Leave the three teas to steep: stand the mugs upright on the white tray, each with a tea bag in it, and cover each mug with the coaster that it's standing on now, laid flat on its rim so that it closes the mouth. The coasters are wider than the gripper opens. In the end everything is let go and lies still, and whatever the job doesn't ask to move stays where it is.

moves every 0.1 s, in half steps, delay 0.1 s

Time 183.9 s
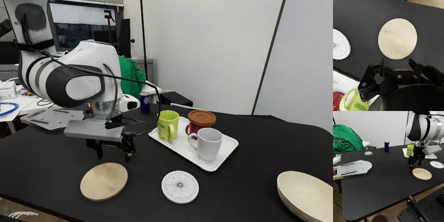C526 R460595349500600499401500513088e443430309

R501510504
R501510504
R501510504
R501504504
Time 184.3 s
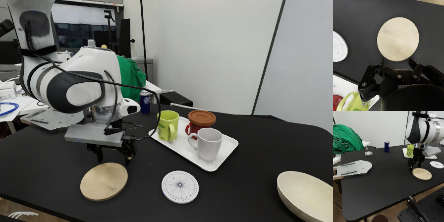C526 R460598349500600499401500514088e444432311

R503498503
R504492504
R504488504
R503488503
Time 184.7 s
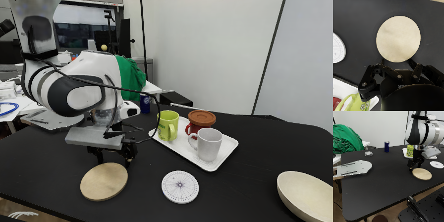C526 R460600349500600499401500514088e445433312

R503488503
R501488501
R501488501
R500488500
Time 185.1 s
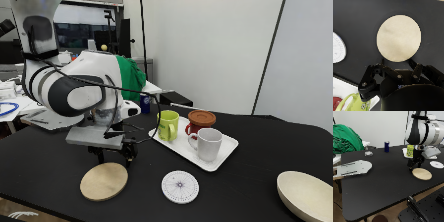C526 R461599349500600499401500514088e445433312

R500490500
R499492499
R497494494
R496496493
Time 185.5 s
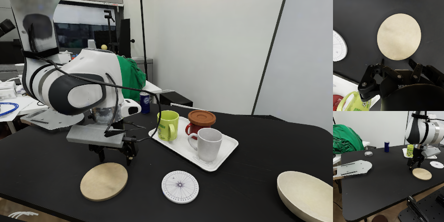C526 R461598351500600500401500515088e445433311

R497498492
R497498494
R499500496
hold
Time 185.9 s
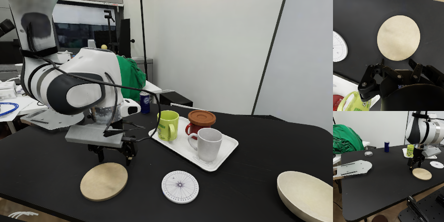C526 R461598350500600500401500515088e445432311

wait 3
R499504501
R499506501
R500506503
R501506501
R501506501
R501506501
R501506501
R501506501
R501506501
R501506501
R501506501
R501506501
R501506501
R501504504
R503504506
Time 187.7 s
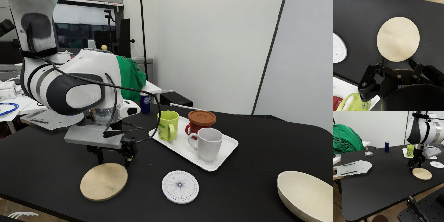C526 R460599349500600499401500515088e445432311

R503502506
R501500504
hold
hold
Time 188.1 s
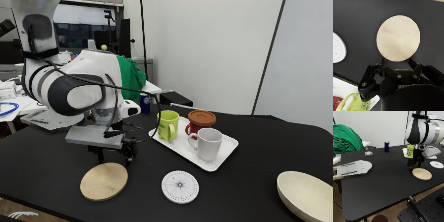C526 R460599350500600499401500515088e445433312

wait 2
R501490490
R500480480
R499480460501502499500
R497480442
R494480428
R494482419501504499500
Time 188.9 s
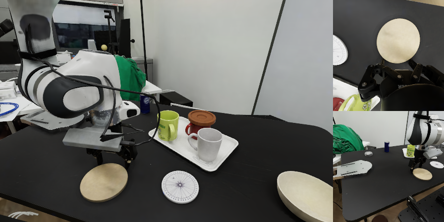C526 R460599346500600500401500515088e447432311

R494488419
R496492427
R495492445
R496494455
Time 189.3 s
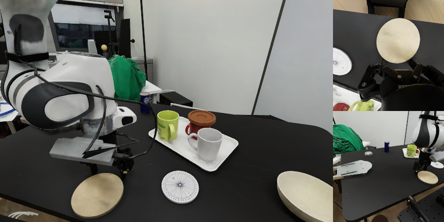C526 R460599335500600500401500517088e451432309

R496494460
R496496463503500500500
R497496469
R498498470
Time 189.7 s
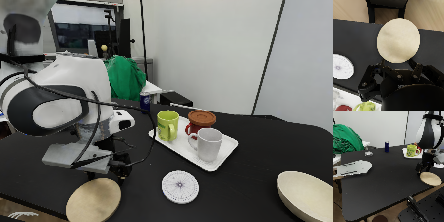C526 R460599332500600501402500517088e454432308

R497498472
R497500472
R495500470
R495498473
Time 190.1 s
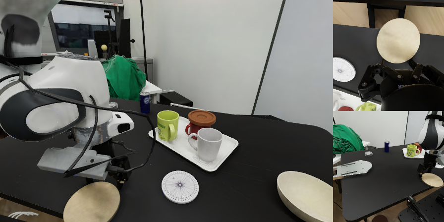C526 R460599329500600501402500518088e456432308

R495498479
R494496486
R496496490
R496496493
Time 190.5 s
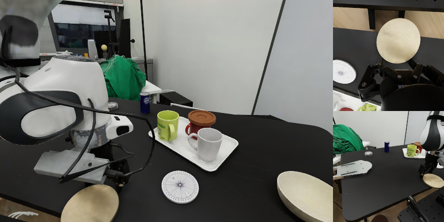C526 R460600327500600501402500518088e457433308

R497496492
R497496492
R497496494
R497496497
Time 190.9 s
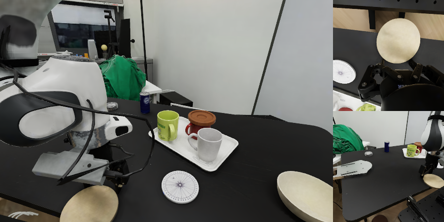C526 R459600326500600501401500516088e457433308

hold
hold
hold
hold
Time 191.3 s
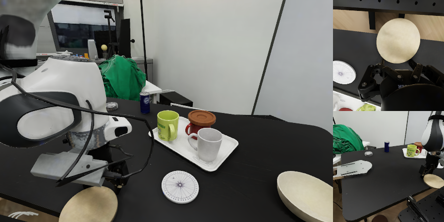C526 R459600326500600501401500517088e457433308

hold
hold
hold
R503480511
R505462524
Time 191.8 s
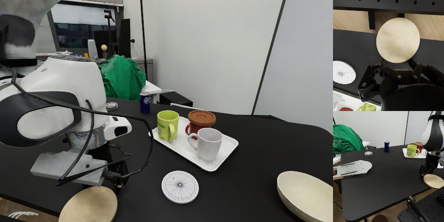C526 R459599326500600501401500517088e457432307

R503422520500500500460
R500388514497500500460
R501402504497502500463
R494426500499502499473
